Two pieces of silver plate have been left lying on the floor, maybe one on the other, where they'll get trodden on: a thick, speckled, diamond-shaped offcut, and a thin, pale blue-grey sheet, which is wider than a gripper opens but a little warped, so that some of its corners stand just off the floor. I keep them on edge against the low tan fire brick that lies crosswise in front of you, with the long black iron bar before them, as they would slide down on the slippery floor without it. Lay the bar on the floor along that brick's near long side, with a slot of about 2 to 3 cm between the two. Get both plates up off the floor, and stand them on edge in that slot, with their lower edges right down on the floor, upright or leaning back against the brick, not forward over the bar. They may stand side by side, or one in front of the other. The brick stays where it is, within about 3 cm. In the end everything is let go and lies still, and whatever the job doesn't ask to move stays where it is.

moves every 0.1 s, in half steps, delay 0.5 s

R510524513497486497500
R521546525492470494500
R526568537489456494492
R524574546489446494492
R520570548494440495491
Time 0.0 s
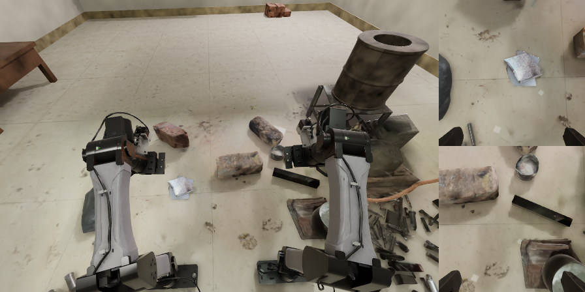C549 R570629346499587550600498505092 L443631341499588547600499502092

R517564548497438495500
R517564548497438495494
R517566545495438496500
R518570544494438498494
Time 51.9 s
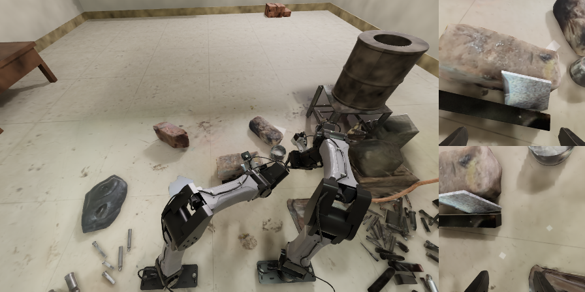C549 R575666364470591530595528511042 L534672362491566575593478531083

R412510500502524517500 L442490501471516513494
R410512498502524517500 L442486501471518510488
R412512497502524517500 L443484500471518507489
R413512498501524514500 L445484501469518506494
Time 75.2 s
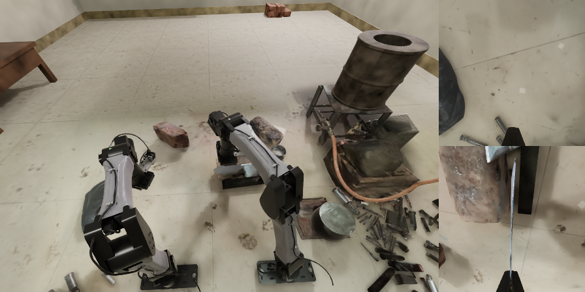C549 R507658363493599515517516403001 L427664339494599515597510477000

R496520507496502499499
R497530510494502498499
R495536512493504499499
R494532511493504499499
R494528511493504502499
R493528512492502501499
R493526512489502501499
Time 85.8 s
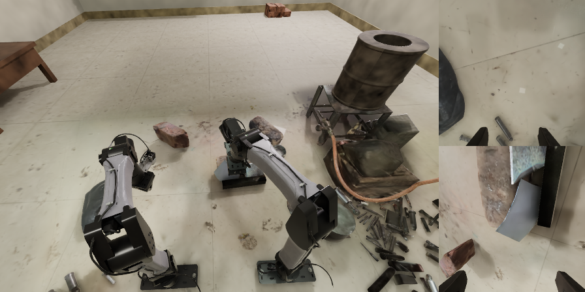C549 R515655364490590542513543411087 L427665339494599515597510477056

hold
hold
hold
hold
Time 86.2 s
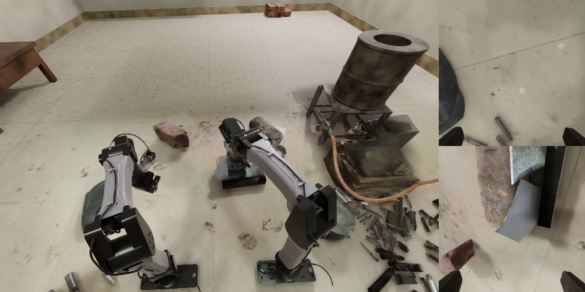C549 R514655364491590542513543410091 L427665339494599515597510477091

hold
hold
hold
hold
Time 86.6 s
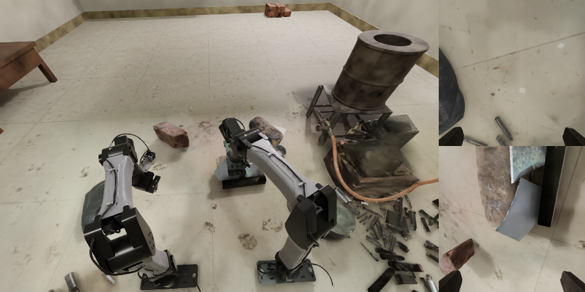C549 R514655364490590541513542410091 L427665339494599515597510477091

hold
hold
hold
hold
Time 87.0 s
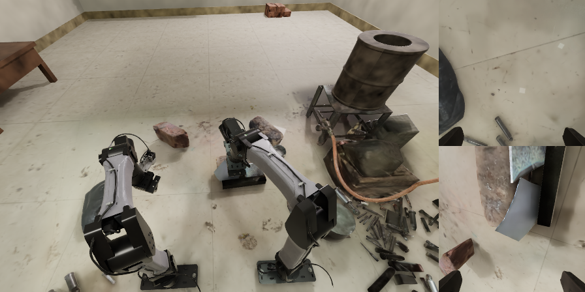C549 R514655364490591541513542410091 L427665339494599515597510477091

hold
hold
hold
hold
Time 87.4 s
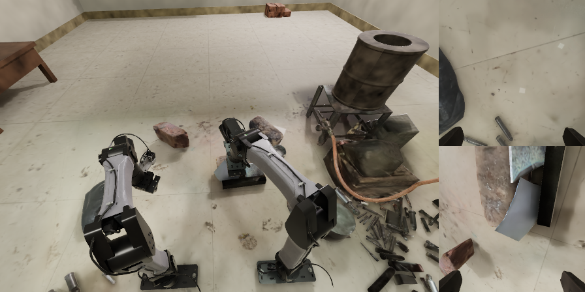C549 R514655364490591541513542410091 L427665339494599515597510477091

done
